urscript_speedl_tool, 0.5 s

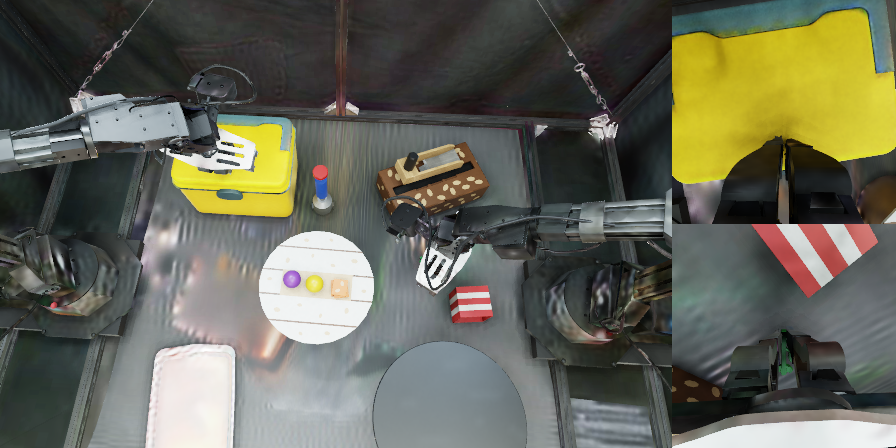R 196 827 242, 0 100 0, -60 0 -80, 3. L -195 702 392, 8 95 30, 98 -1 -21, 0. Camera 871, 0 93 37, 100 0 0

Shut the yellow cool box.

speedl(in_tool([-0.016, 0.019, -0.031, 0.00, -0.03, -0.09]), a=5) # right
rq_move(255) # right
speedl(in_tool([0.008, 0.003, -0.025, 0.00, 0.00, 0.00]), a=5) # left
rq_move(255) # left
